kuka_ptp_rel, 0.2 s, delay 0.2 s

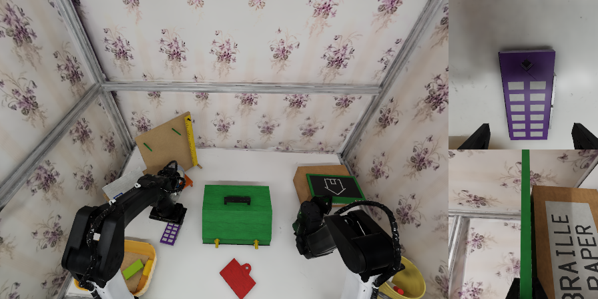R joints 13 114 32 76 60 91, 402 -359 120, 69 -72 -6, -9 -1 -100, 8. L joints -10 103 71 -56 1 0, 320 244 59, 2 -2 -100, -19 -98 2, 75. Camera -55 17 851, 69 4 -72, 5 -100 -1

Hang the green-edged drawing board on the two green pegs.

R: PTP_REL {A1 0.02, A2 -2.91, A3 0.26, A4 -3.33, A5 0.05, A6 -0.10}
R: GRIP(0.0)
L: GRIP(74.7)
